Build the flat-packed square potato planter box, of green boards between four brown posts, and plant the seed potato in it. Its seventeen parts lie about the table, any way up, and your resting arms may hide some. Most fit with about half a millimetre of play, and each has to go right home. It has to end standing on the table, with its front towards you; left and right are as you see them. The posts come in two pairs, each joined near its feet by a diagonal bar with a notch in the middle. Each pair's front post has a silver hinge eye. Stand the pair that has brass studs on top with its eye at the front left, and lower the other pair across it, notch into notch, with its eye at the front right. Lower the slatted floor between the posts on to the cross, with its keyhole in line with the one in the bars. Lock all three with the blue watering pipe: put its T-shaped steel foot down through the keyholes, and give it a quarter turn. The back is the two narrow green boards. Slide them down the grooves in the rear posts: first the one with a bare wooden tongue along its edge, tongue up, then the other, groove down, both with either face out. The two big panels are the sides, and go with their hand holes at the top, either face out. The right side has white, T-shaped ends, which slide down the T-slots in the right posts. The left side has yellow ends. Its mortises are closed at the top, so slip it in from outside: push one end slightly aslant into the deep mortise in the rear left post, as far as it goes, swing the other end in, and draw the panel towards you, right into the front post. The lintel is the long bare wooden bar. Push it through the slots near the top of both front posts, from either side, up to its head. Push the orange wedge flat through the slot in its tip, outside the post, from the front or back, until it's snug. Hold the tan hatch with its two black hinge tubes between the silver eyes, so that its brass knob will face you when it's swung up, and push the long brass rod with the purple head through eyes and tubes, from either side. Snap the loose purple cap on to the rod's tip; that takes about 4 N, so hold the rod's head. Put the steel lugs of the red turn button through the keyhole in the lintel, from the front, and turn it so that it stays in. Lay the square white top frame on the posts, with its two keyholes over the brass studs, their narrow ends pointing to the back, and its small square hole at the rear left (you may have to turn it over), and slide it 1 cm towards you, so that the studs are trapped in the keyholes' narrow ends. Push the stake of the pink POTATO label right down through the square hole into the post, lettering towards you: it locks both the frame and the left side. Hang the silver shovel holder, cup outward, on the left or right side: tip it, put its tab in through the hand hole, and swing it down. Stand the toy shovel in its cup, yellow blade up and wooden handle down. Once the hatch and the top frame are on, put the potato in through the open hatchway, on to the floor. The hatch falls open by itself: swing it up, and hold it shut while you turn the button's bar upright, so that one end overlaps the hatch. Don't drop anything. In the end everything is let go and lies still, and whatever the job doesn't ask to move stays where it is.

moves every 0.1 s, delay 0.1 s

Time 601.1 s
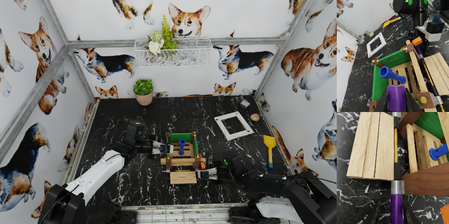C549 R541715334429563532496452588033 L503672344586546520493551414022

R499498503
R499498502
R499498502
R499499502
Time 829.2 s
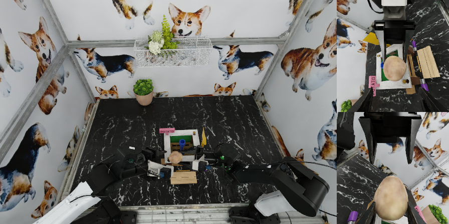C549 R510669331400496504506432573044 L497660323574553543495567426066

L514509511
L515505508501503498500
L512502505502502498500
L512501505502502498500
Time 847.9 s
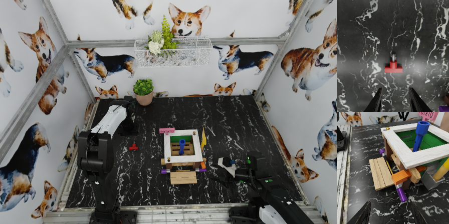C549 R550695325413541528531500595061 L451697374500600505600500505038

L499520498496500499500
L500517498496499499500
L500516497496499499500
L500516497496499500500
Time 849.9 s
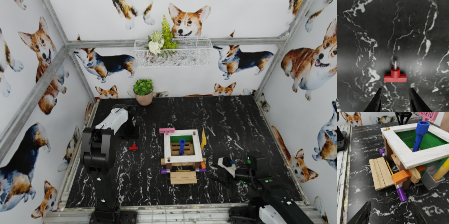C549 R550695325413541528531500595061 L450706374500600501600500505038

hold
L501510500
L501519500
L501521501
L502521505
L502518508
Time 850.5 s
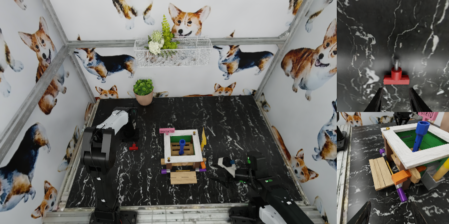C549 R550695325413541528531500595061 L450711371500600498600500505038

L502517507
L503515507502500499500
L503511507
L503510507
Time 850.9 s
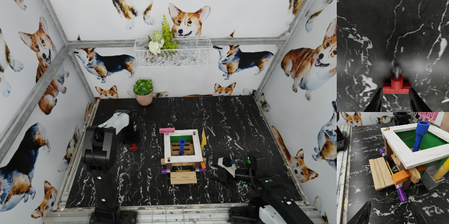C549 R550695325413541528531500595061 L450715372500600499600500505038

L502510506
L502512505
L502513504
L501510504
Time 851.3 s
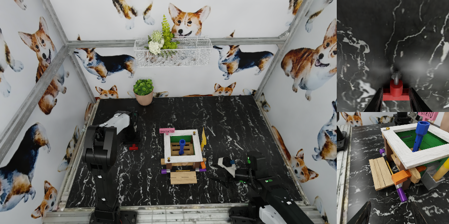C549 R550695325413541528531500595061 L450718372501600499600499505038

L501507505
L502504505
L502504505
L502503504
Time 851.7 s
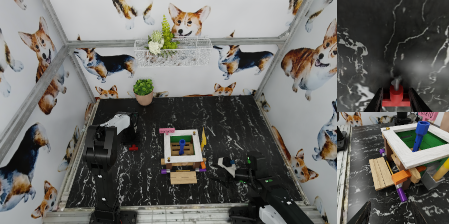C549 R550695325413541528531500595061 L450719372501600499600499505038

L501503504
L501503503
L501502502
hold
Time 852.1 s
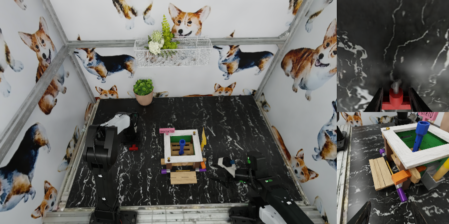C549 R550695325413541528531500595061 L450720373501600500600499505038

hold
hold
hold
hold
L500500500500500500463
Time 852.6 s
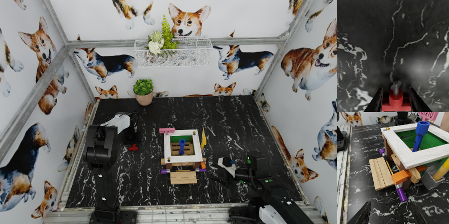C549 R550695325413541528531500595061 L450720373501600500600499505038

L500500500500500500463
L500500500500500500484
L500500500500500500484
L500500500500500500484
L500494500
L500488500
L500476500
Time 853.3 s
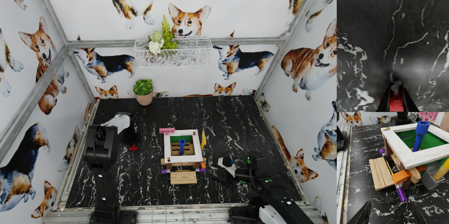C549 R550695325413541528531500595061 L450720373501600500600499505017

L500465500
L500466502
L500472502
L500478500
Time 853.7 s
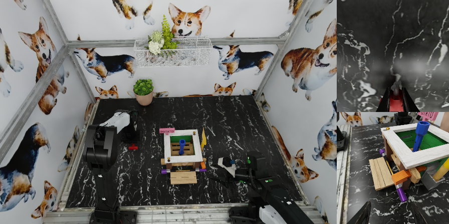C549 R550695325413541528531500595061 L450716373501600498600500505017

L500481501
L501482503503500500490
L501483505504500500490
L501489505503500500490
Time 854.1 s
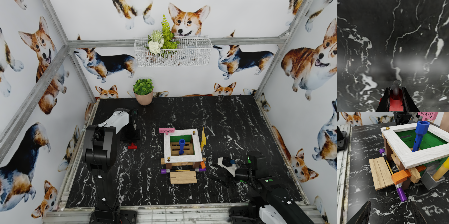C549 R550695325413541528531500595061 L450713372501600498600499505017

L499496502
hold
L499502499
hold
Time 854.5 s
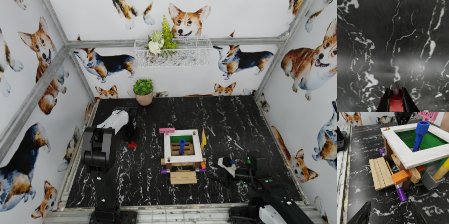C549 R550695325413541528531500595061 L450711373501600500600499505017

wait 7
R496492500498504503491 L511492495501501497490
R491485500496507505491 L521481490501502494490
R488479500494510507495 L528472486502503491490
R492485503494511506500 L525474486502503492490
R494488506491514506494 L526474484501502491490
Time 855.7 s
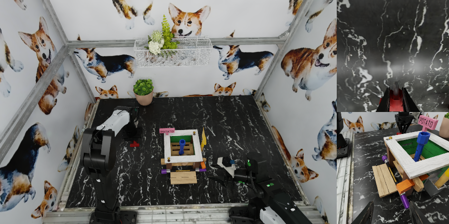C549 R546689324411536529532502595053 L455706372505600503600495503017

R495489508490516506494 L527477481500502491490
R492485507490517508500 L532475478499502489490
R496488509493515506500 L525481482499501491490
R496488511493516507494 L527480482500502490490
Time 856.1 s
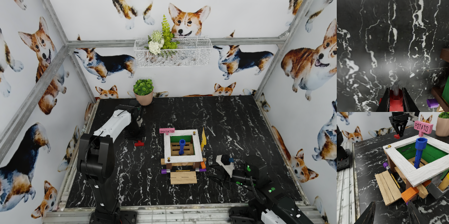C549 R543686322412534533539512591048 L463698368513599505599487499017

R496486512493518507494 L529480481500502490490
R492482510493518509500 L534477478501502488490
R496484511495516507500 L527481483501501490490
R497481515495518508495 L529481483501502489490
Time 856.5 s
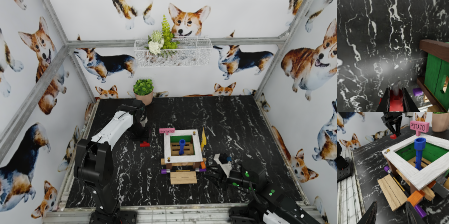C549 R539684321414534537546522586042 L472691364522597507597478496017

R496477515496519510495 L531482483500502489490
R492474513495519511500 L536480480501502488490
R496477513497516510500 L528484484501502490490
R497477516497519510500 L529483484501502489490
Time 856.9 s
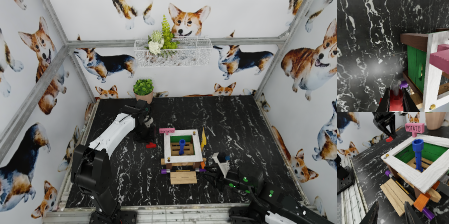C549 R536682321416533543553531579038 L481686359531595507595470493017

R496477515496519511500 L531483485501502488490
R492475512495519512500 L537482482502502486490
R496477513497517511500 L531485487503502488490
R498476515497519512494 L533484488503502487490
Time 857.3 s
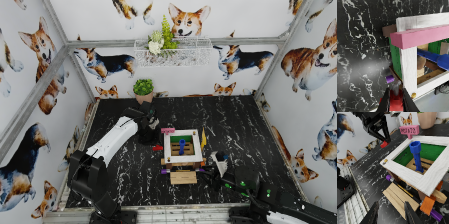C549 R533680321419532550559538571038 L489681353539592507592461490017

R497475514497519512494 L535484489504502486490
R493474512495519513500 L541483486504502485490
R496476512497517512500 L533485489504502488490
R497476513497518513500 L535486490504502486490
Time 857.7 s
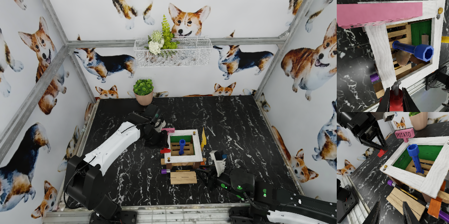C549 R530678322424531557564546561033 L499678348548587507587453487017

R497477512497518514500 L536489491505502485490
R495476510496518514500 L539491489505502485490
R497477510497516513500 L536489491505503486490
R495477510495519515500 L525487499505501489490
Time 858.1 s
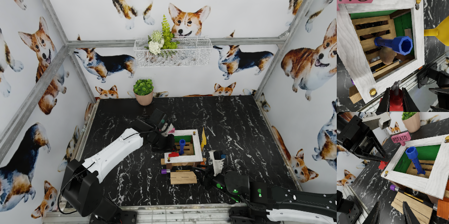C549 R527676322428530563568553552033 L508677342556582507582445484017

R492477510493522516500 L514489505504500491490
R494480509494518514500 L508491506503499494490
R495483509494519514500 L506493504503500495490
R498485509494519514500 L505494503503500495490
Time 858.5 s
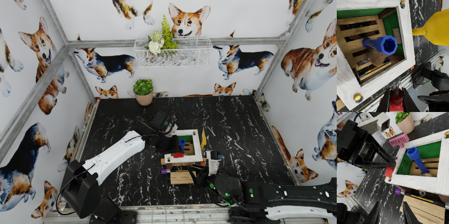C549 R523674323435530569569561539033 L512676342560579508579441483017

R495484507494519514500 L505494503503501496490
R496485507495518514500 L504494503502501496490
R498490507495517512500 L503496503502501497490
R499491507496516511500 L502497502
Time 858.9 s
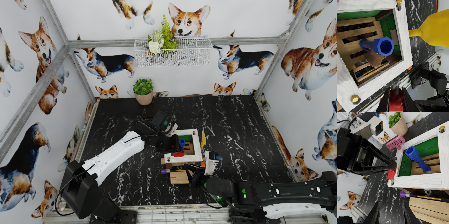C549 R519673323441530575568569525033 L513675342563577509577439482017

R498492507496515510500 L500498501
R500494506497514508500
R503494505499511506500
R506495504500508504500 L498502500
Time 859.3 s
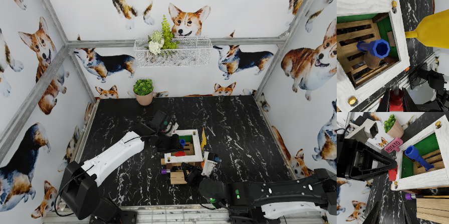C549 R517672324446530579564575515033 L514673342564576510576438481017

R507495504501507502500 L499502500
R507495504502506501500 L499502500
R507495503502505500500
R505496503502504500500
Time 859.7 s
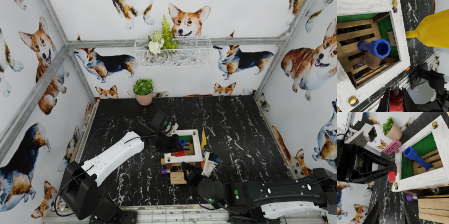C549 R517672324448529580563577512033 L514674342564576509576438481017

R504497502
R502498501
hold
hold
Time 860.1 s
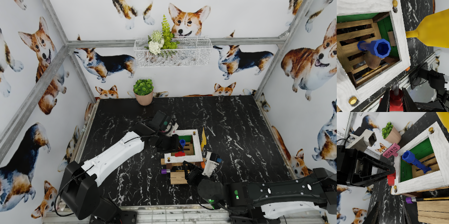C549 R518671325451528583563577511033 L514674342564576509576438481017

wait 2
R495502509
R491504516500500499500
R487506520
R487504515
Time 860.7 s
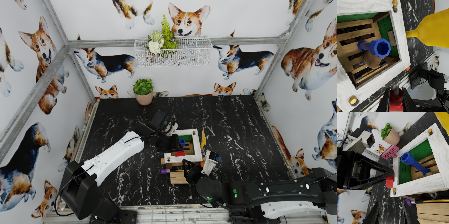C549 R518672327453529583564576510033 L514674342564576509576438481017

R486501511500497501500
R487499509500497502500
R487500510500497501500
R490501508
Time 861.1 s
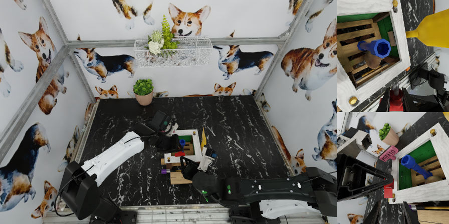C549 R515674331454530584565575509033 L514674342564576509576438481017

R490501507
R490500507500497501500
R490501508
R490501509
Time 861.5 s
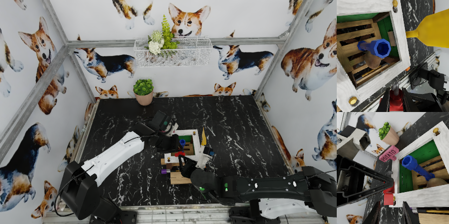C549 R514675333454530583565575509033 L514674342564576509576438481017

R492500506
R493499503
R494498502501498502500
R495498502
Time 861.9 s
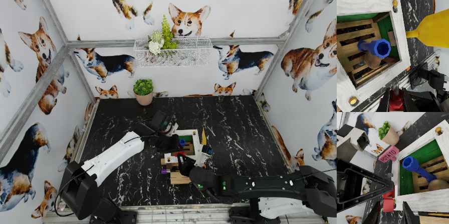C549 R513675335453531583565575509033 L514674342564576509576438481017

R495499502
R496500501
R497500501
R498500501
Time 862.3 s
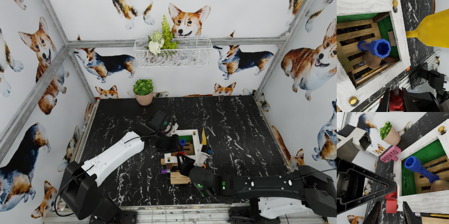C549 R512675335452529583564576510033 L514674342564576509576438481017

hold
hold
hold
hold
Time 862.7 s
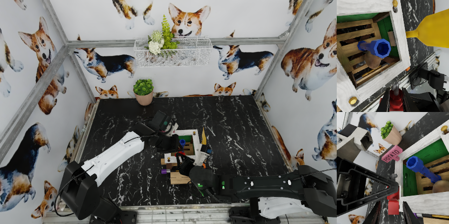C549 R511674335451529583564576511033 L514674342564576509576438481017

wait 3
R501502500
hold
R501502500500500499468
R501502500500500499468
R501502500500500500487
R500500499500500500490
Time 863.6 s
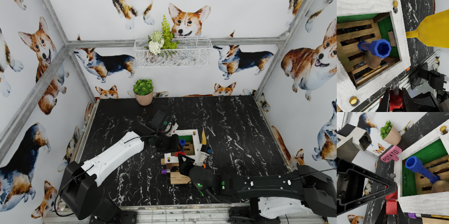C549 R512675335452529583564576511011 L513674342564576510576438481017

R500500499500500500490
R500500499500500500490
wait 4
L500500500500500501514
L500500500500500501514
L495496500500499501513
L491491500
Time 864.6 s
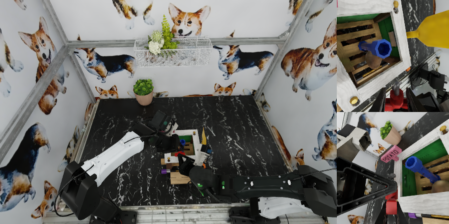C549 R512675335452529583564576510011 L513674342563577510577439481030

L483480499
L476468499
L480468499
L487476497
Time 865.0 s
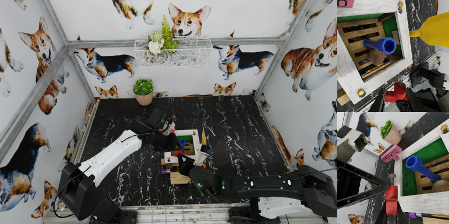C549 R512675335451529582564576511011 L509671343562578510578440483031

L496488494
L499493495
L501492497
L501491498
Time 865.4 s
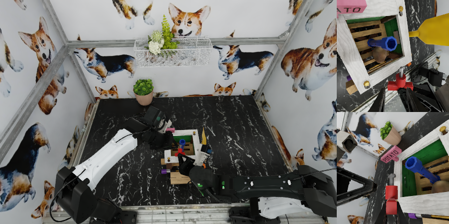C549 R512675336452529583564576510011 L506669342561578510579441483031

L502491499501501497500
L502492499
L501494500
L500496500
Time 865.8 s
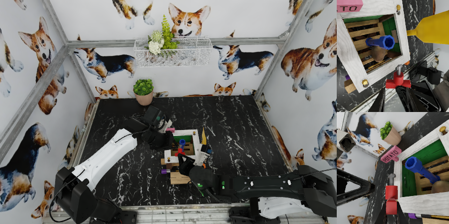C549 R512675336452529583564576510011 L507667342563577510578439482031

L500498501
hold
hold
hold
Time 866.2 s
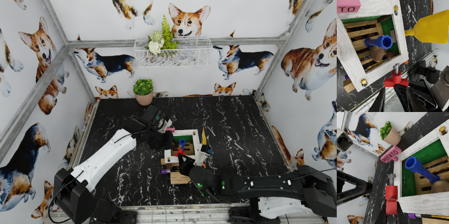C549 R512675336452529583564576510011 L507666342563577510577439482031

R502505486497497499490 L490495497504504499487
R505509472494495498490 L479491493509507498487
R507511466493495498490 L475490490510509498492
R510512463491496497490 L476498485511512499494
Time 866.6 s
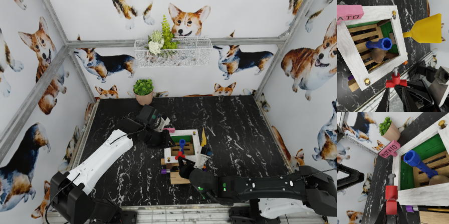C549 R512676331450532580565575511011 L503663342566574514575438476018

R513516463490497496490 L480508483511514499494
R513516467491498496490 L484514484509514500500
R514515466491498496490 L485515485510514499500
R515515466490498496490 L487512487513515498500
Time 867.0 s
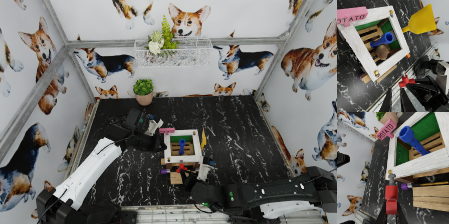C549 R514680318446541573568573510011 L496662338569571516571441461012

R514512469491498497490 L489513488512514498500
R510506482494501499490 L490514488515516497500
R507499494497503500490 L490515488517518496500
R504495500498503501490 L489519487519519495495
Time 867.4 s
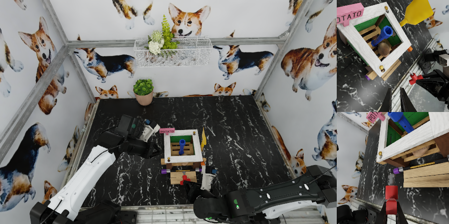C549 R517685309445549568571570507011 L491665334572568516564445446012

R501493500499502502490 L490520486521520494495
R499491500500502503490 L492521486522522494500
R498490500500502504490 L494522486522522494500
R498491500500501503490 L496524486522522494496
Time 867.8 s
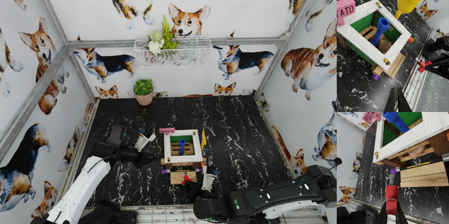C549 R518685309447550568572569505011 L486671330577561517552455427005

R499494500 L498526485523522493500
R500497500 L500529484523522493500
L502530485523522493500
L507534485523522493500
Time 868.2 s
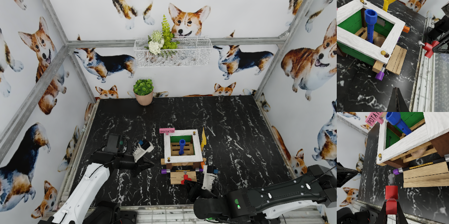C549 R518683310446549569570571504011 L483680326582555514535469411000

L511538485522522492500
L510530489517517493500
L514530492515514494500
L518530494514513494500
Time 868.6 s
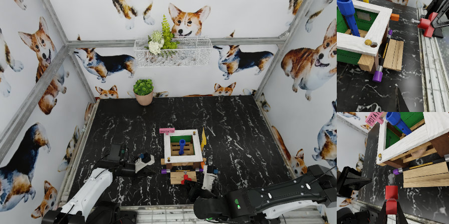C549 R518683310446549569570571504011 L484692322586549509518485403000

L520532492512512494500
L520531495509509495500
L518524499508506496500
L517518501507504496500
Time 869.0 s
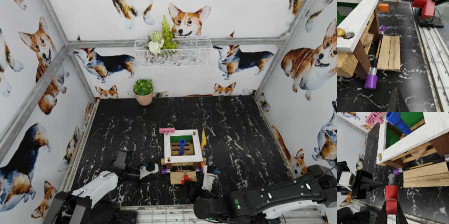C549 R518683310446549569570571504011 L489702320589546504507494400000

L513513502505502497500
L511513501
L509513500
L508515498
